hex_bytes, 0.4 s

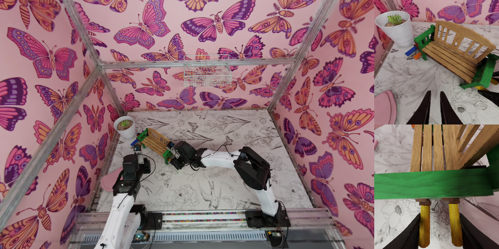R -83 837 430, -55 75 37, 60 4 80, 60. L -241 755 388, -1 58 81, 100 -1 2, 19. Camera 887, -1 77 64, 100 2 0

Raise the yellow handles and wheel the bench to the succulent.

7FC802808800800800609800800800800800800CC7
